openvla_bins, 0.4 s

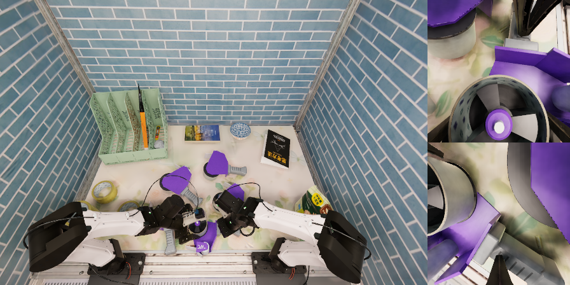R 41 347 796, -32 58 75, 82 -22 53, 0. L -73 342 812, 66 40 64, 17 74 -64, 91. Camera 880, 1 -64 -77

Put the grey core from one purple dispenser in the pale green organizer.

134 133 126 124 132 124 0 128 128 128 128 128 129 250
